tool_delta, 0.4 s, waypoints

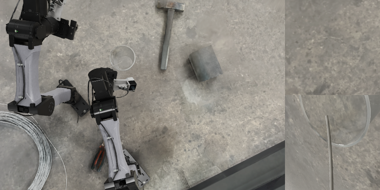R -141 895 144, -4 75 66, -24 63 -74, 2. L -299 822 314, 15 89 43, 94 0 -33, 92. Camera 1134, 0 100 5, 100 0 0

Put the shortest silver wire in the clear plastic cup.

R499491517504496498498 L500500500
